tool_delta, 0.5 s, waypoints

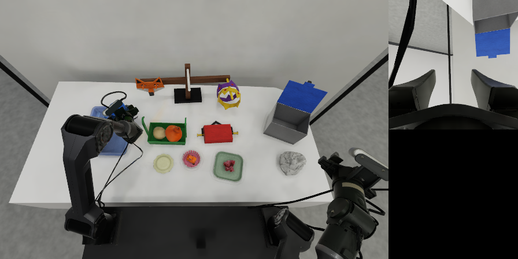R 452 528 165, 56 48 67, -75 -3 66, 57. L -335 758 479, -52 47 71, -80 4 -60, 75. Camera 859, 2 89 46, 100 -2 0

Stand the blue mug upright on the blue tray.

R500500500500500500501 L498506505495495503459
